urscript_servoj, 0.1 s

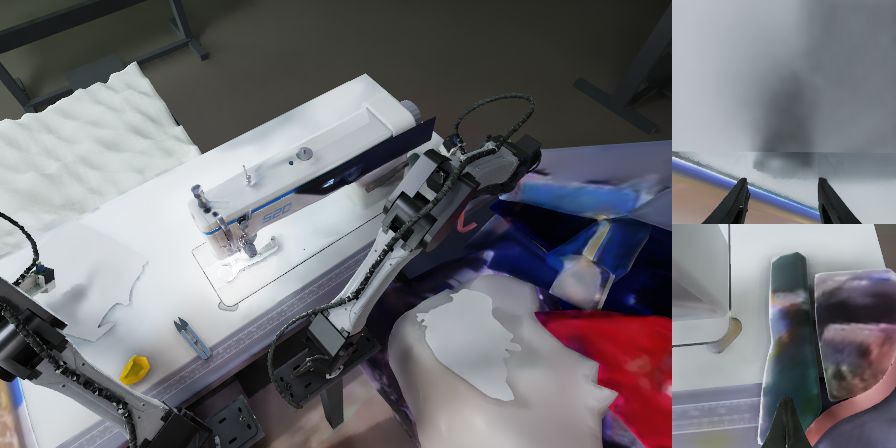R joints -84 133 108 -56 -36 -76, 149 -599 50, 60 -4 -80, -9 -100 -1, 0. L joints 22 133 108 -66 -10 74, 396 330 24, -9 15 -98, -78 -62 -2, 50. Camera -210 -33 862, 45 -30 -84, -58 -81 -2
servoj([-1.4636, 2.3290, 1.8785, -0.9842, -0.6360, -1.3309]) # right
rq_move(255) # right
servoj([0.3912, 2.3171, 1.8775, -1.1591, -0.1771, 1.2848]) # left
rq_move(118) # left

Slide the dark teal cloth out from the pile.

servoj([-1.4630, 2.3312, 1.8810, -0.9846, -0.6427, -1.3243]) # right
servoj([0.3936, 2.3469, 1.8715, -1.1622, -0.1761, 1.2802]) # left
rq_move(121) # left
